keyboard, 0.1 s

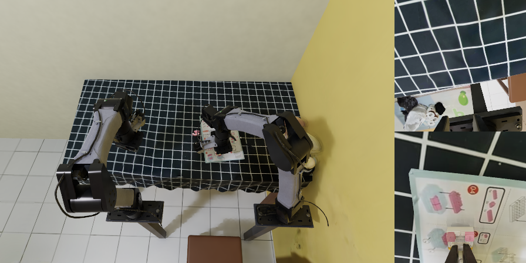R 91 856 430, 1 100 0, -22 0 98, 6. L -251 742 382, 0 100 -1, 96 0 -28, 25. Camera 879, -1 85 52, 100 1 0

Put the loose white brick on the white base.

R> a2 r2 w1 z5
